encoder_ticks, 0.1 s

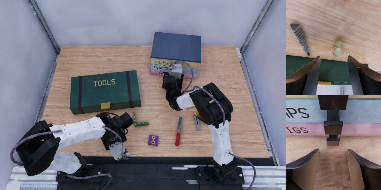R joints 30 125 61 40 35 14, 496 -129 29, 94 -13 -32, -14 -99 1, 48. L joints -51 77 39 -48 -14 99, 190 189 45, 22 10 -97, -51 86 -2, 47. Camera -176 13 974, 52 2 -85, 1 -100 -1
2387,3468,2743,2505,2449,2203,48,1463,2928,2488,1504,1889,3171,47

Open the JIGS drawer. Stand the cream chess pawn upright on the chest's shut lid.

2387,3468,2743,2505,2449,2203,47,1458,2930,2486,1489,1896,3172,46
